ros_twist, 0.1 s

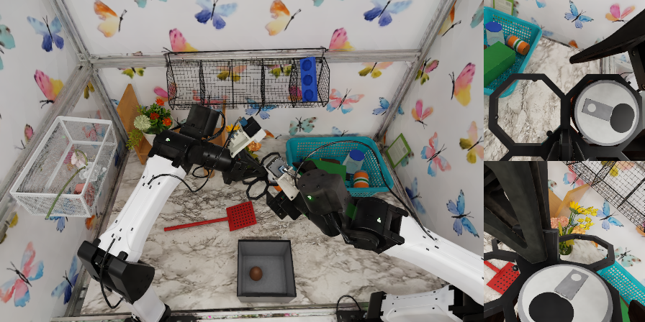R 253 -39 360, 83 37 -41, 54 -74 41, 91. L 277 16 367, 1 -88 -48, -94 -17 29, 7. Camera -132 63 886, 65 -1 -76, -2 -100 -1

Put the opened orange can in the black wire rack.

right_twist: {linear: {x: 0.002, y: 0.000, z: 0.017}, angular: {x: 0.04, y: -0.01, z: -0.05}}
right_gripper: {position: 0.087}
left_twist: {linear: {x: 0.000, y: 0.000, z: 0.000}, angular: {x: 0.00, y: 0.00, z: 0.00}}
left_gripper: {position: 0.000}
